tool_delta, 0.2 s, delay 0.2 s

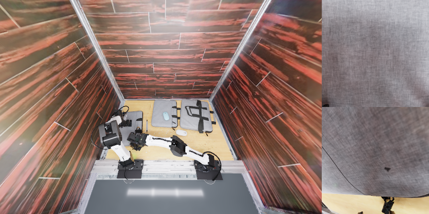R -255 870 252, -51 86 2, 78 47 -41, 26. L -370 867 470, -3 95 30, 100 0 9, 89. Camera 907, -1 78 63, 100 1 0

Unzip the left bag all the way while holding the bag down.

R499509517498500499499 L472505511499490499501
